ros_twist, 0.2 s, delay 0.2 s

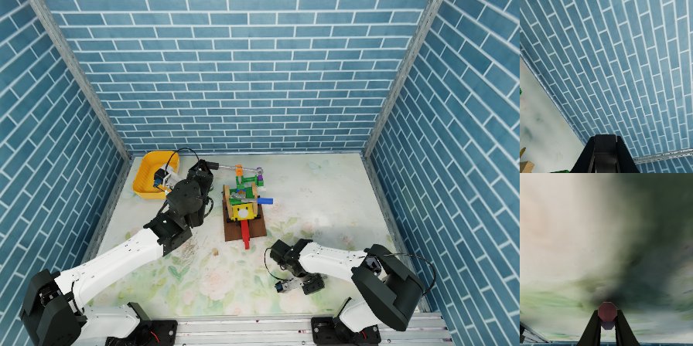R 145 -234 19, 9 -38 -92, 97 25 -1, 14. L 378 118 347, 100 1 -5, 5 -35 93, 18. Camera -126 -45 914, 64 -1 -77, -2 -100 0

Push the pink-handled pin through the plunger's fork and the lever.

right_twist: {linear: {x: 0.058, y: 0.078, z: 0.124}, angular: {x: 0.49, y: -0.27, z: 0.33}}
right_gripper: {position: 0.000}
left_twist: {linear: {x: 0.000, y: 0.000, z: 0.000}, angular: {x: 0.00, y: 0.00, z: 0.00}}
left_gripper: {position: 0.000}
